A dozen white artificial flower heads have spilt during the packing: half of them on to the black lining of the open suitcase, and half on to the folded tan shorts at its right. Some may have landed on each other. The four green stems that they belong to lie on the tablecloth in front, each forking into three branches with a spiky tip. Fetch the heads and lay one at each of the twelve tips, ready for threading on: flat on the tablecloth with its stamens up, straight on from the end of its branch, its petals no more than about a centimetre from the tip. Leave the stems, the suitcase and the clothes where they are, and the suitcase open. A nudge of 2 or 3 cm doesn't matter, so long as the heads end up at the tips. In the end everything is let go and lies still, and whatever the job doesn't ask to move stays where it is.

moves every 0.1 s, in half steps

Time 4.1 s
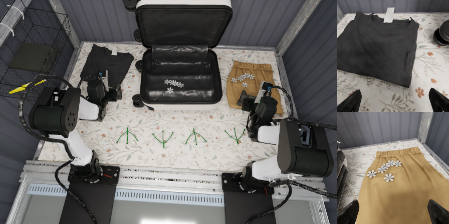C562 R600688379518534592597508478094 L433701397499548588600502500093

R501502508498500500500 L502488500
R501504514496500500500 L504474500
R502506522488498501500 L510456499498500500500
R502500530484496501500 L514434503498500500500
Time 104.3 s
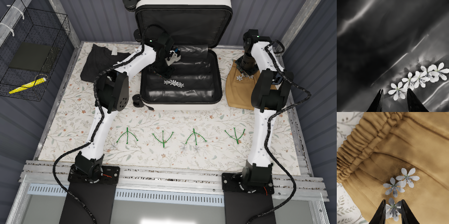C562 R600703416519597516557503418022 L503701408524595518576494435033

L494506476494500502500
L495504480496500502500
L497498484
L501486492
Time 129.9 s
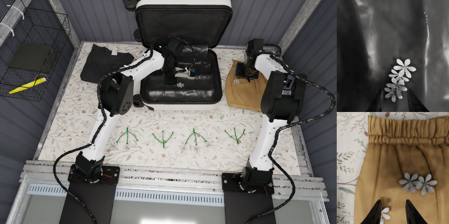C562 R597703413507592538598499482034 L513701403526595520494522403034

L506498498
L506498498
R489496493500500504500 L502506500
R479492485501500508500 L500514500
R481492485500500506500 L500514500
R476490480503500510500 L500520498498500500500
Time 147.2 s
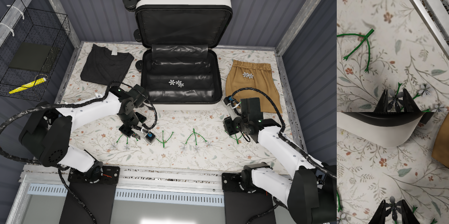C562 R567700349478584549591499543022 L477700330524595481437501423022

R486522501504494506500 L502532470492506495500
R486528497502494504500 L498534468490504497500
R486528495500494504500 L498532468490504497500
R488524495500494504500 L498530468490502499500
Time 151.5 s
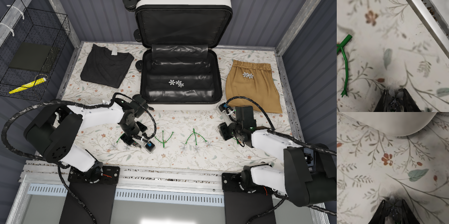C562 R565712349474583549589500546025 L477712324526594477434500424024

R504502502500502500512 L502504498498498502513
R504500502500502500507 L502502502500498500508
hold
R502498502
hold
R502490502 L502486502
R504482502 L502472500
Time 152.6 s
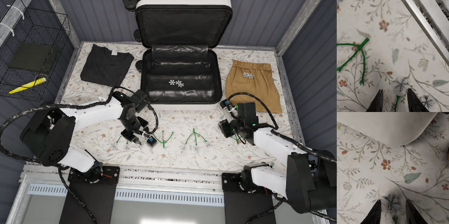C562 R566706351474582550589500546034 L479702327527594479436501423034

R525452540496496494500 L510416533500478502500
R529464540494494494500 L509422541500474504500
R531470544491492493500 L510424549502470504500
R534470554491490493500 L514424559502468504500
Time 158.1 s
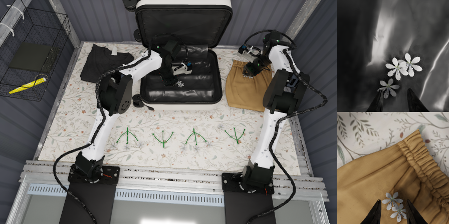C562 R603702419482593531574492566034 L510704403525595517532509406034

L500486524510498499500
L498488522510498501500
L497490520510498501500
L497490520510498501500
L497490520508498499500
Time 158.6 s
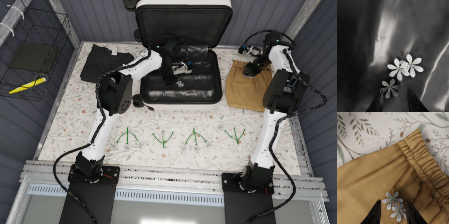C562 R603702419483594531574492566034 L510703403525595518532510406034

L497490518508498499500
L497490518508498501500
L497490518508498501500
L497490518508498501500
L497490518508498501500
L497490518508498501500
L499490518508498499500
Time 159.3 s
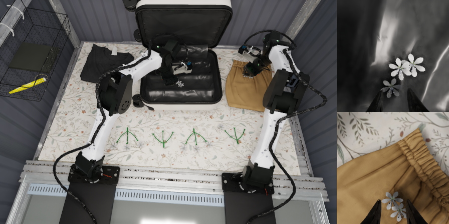C562 R603702419483594531574492566034 L510703404524595519532511406034

L501490516506498500500
L501492512
L501494508
L500498504
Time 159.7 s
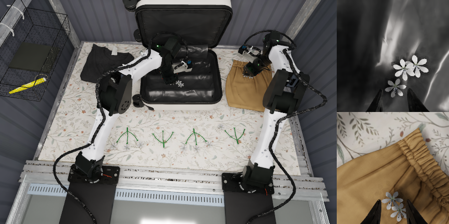C562 R603703419483594531574492567034 L510702405524595521532513406034

L500498504
hold
R502504498 L500504504
R502510498 L498508506
R502514498 L498512506
R500518498498500500500 L498516506498500500500
R502518500 L498518504
R502520502 L500516504
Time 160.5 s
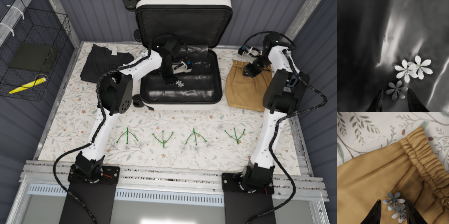C562 R603703419483594530574492567034 L510704406524595521533512406034

R502522500 L502512502498500500500
R502526500496500500500 L502510502
R502526500 L502512502
R502524500 L502510502
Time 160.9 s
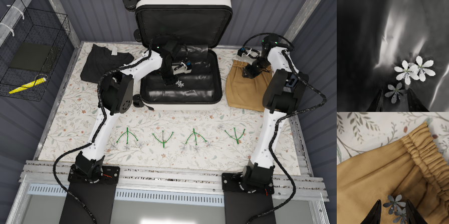C562 R603706418482594529574494567034 L510705406523595520533512406034

R502516502 L502508502
R502508504 L502508502498500500500
R502508504 L498522496494500502500
R502508504 L493534490492500505500
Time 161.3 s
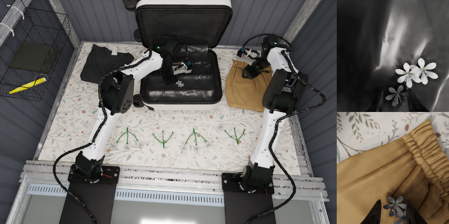C562 R603707418482594528574494567034 L510706406524595520533512406034

R502508504 L491534487490500505500
R502508504 L489538485488500507500
R502508504 L489536485490500507495
R502508504 L489536485490500507495
R502508502 L489536485488500507494
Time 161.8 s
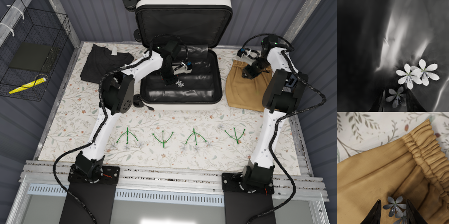C562 R603707418482594528574494567034 L510706406524595520533512406029

R502508502 L489534485490500507494
R502508502 L489534485490500507494
R502508502 L489534483488500507494
R502508502 L489534481488500507494
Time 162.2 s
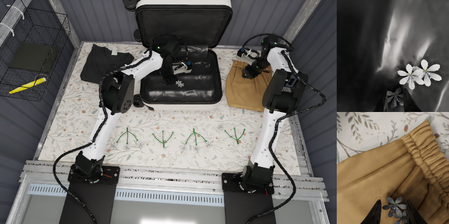C562 R603707419482594529574493567034 L510706407523595521533512406022

R502508500 L489534481488500505494
R502508500 L489534481488500505494
R502506500 L491534481488500505495
R502506500 L488534479488500505507
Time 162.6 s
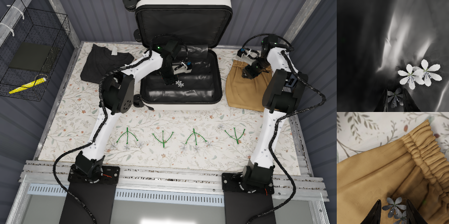C562 R603707419483594529574493567034 L510706407523595521533512406022

R502506500 L493522482490500505500
R502506500 L495512486492500505500
R502506500 L497504488492500503500
R502506500 L499498490494500502500
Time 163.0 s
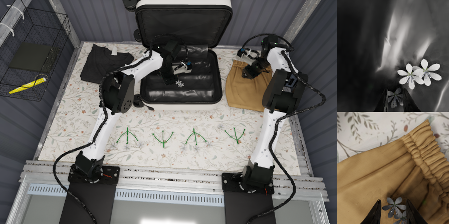C562 R603707419483594529574493567034 L510706407523595520533512406022

R502506500 L500494494
R502506500 L502488496498502500500
L504486498
L502486498
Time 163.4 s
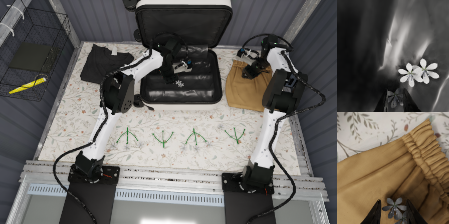C562 R603707419483594529574493567034 L510704407523595520533512406022

L504486498498500500500
L502494496
L499504490
L499506490
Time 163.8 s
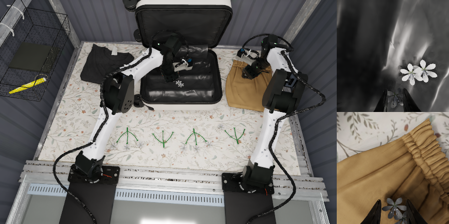C562 R603707419483594529574493567034 L510703408523595521533512406022

L499506490
L499506492
L499506492
L499506492
L499504492
L499504492
L499506492
L499504492
L499504492
L499504492
L499506492
L499506492
L499504492
L499504492
L499504492
L499504492
L500504494
L502504494
L502504494
L502504496
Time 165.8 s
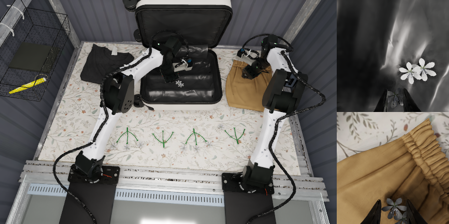C562 R603707419483594529574493567034 L510703407523595520533512406022

L502504496
L502504496
R500502500500500500495 L502504496
R500502500500500500495 L502504496
R498502498500500500494 L502504496
R498502498498500500494 L502504496
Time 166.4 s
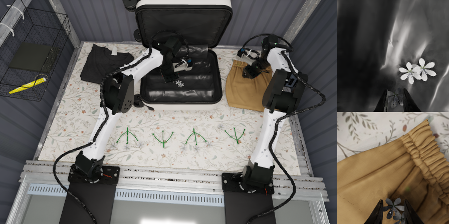C562 R603707419483594529574493567028 L510703407523595520533512406022

R498502498498500500494 L502504496
R498502496498500500494 L502502496
R498502496498500500494 L502504496
R498502496498500500494 L502504496
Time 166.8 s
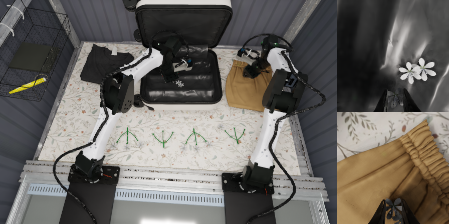C562 R603707419483594530574493567022 L510703407523595520533512406022

R498502496498500500495 L502502496
R498502496498500500495 L502504496
R498484496498500500507 L502502496
R498468496 L502504496
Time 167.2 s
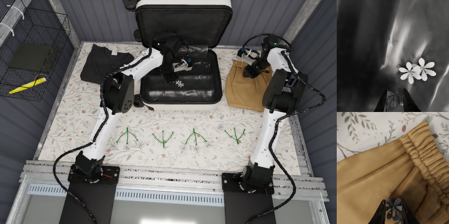C562 R603707419483594530574493567022 L510703407523595520533512406022

R500468498 L502504496
R500468500 L502504498
R498470502 L502504496
R496470502 L502504496
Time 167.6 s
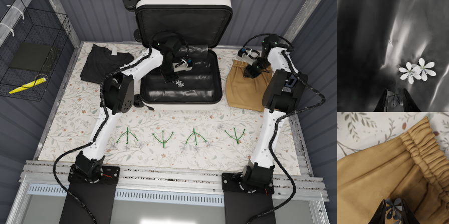C562 R604707419483594528574494567022 L510703407523595520533512406022

R496470504 L502502496
R496470504 L502502496
R496470504 L502504496
R496470504 L502502496
R496470504 L502502498
R496470504 L502504498
R496470506 L502502498
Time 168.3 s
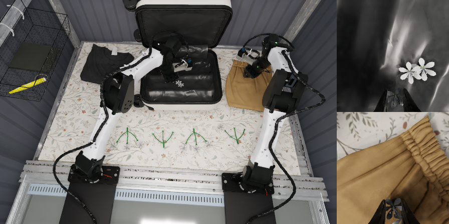C562 R604707418483595527574494567022 L510703407523595520533512406022

R496474506 L502502498
R496478506
R496482504
R496482504
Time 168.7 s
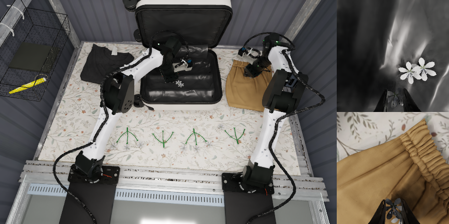C562 R604706419483595528574494567022 L510703407523595520533511406022

R496484504 L504500498
R496484504
R496484504
R496484504
R496484504
R496484504
R498486504
R498486504
R498486504
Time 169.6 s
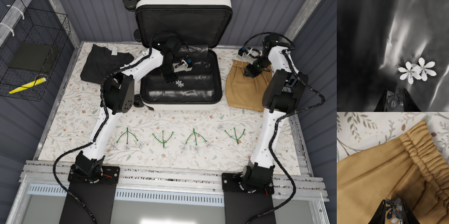C562 R604706419483595528574494567022 L510703407522596519533511406022

R498486504
R500486504
R500486504
R500474502 L500486498
R498464500 L498472496
R493456488 L495448486
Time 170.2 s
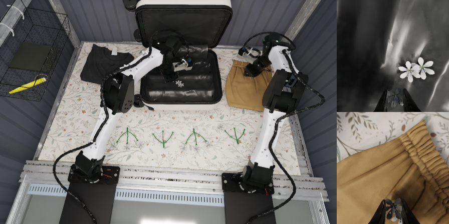C562 R604705418483595527574494567022 L510702407523595519533511406022

R488454475 L490430475
R485456461 L483416457500504500500
R483462457 L480392447504510498500
R483472463 L480384443508512495500
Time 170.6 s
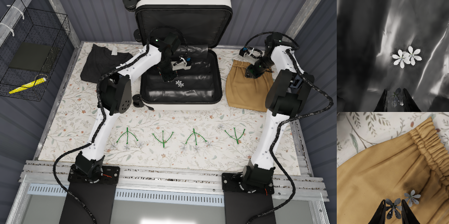C562 R602699412482595527574495567022 L507694403521596517533510406022

R481482465504506500500 L479394433508520497500
R477488460504512500500 L477416426506528500500
R475486456504516500500 L472430418502532504500
R480484473506514500500 L479450437502526502500
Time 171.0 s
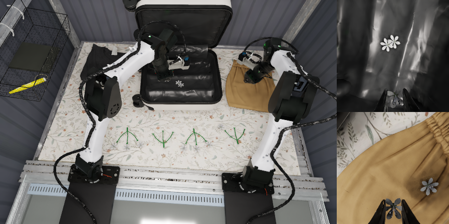C562 R599699403483595526577496564022 L504683393523596517523512403022

R482482475508518499500 L479450433504530502500
R481488465506522502500 L474454424504534502500
R478494449502526502500 L470456416504538502500
R476490446504530502500 L472452412506542502500
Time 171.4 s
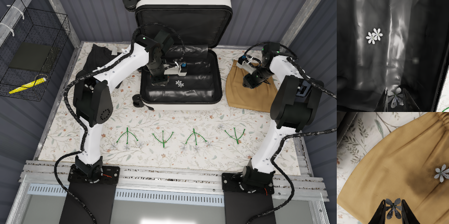C562 R596698396485595527583497556022 L500678383523596514510512401022

R474490446506536502500 L469458410508546501500
R476494452506534502500 L472470416506542502500
R479496453504536502500 L472484414504544502500
R481500453504538502500 L470492412504546502500
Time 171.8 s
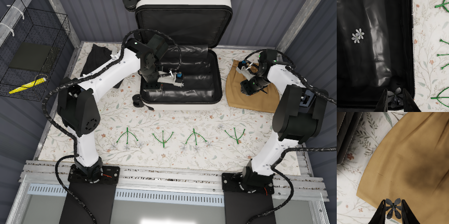C562 R592696386489595530590497543022 L495675371524596511491513401022

R483504455504536502500 L472496422504542502500
R480504451504536504500 L474504422506542500500
R480506451504538504500 L476512424508544499500
R483506455504536502500 L477518426506540500500
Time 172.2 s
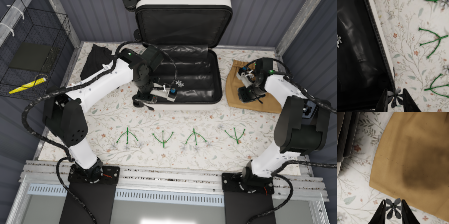C562 R589697376493595530596498528022 L490677360523597506472513405022

R481510453504536502500 L481530433506542500500
R483512453504536502500 L484540439508542497500
R483514453502534502500 L482550441506540500500
R485516453504532502500 L484558447506540498500
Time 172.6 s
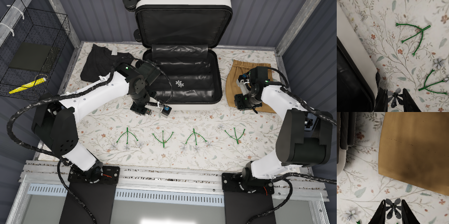C562 R585698367497595531599499514022 L487684350522598502456512411022

R483520453504532502500 L491562457508538495500
R485522455504528502500 L493560464508534495500
R487522463504526502500 L498558474508530495500
R490522471504522502500 L503550484508526493500
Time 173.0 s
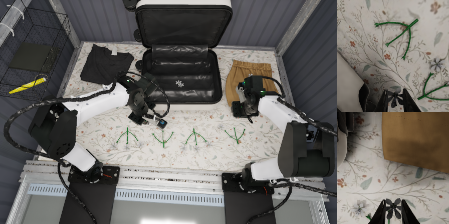C562 R582701359499595531600500503022 L485695345521598500444512418022

R492522475504520500500 L503546486508522493500
R495518484504514500500 L501534488506518496500
R497516488504510500500 L501532488504514496500
R497516492504508500500 L501530490502510496500
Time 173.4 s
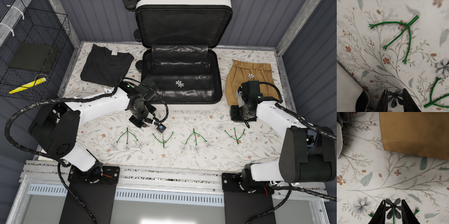C562 R581703356500595531600501498022 L485699345523597502439516423022

R497518490504506500500 L497534486500508498500
R495518490504506498500 L497534484498508500500
R497514492504504498500 L497530484496508500500
R498514494 L495530484496506500500
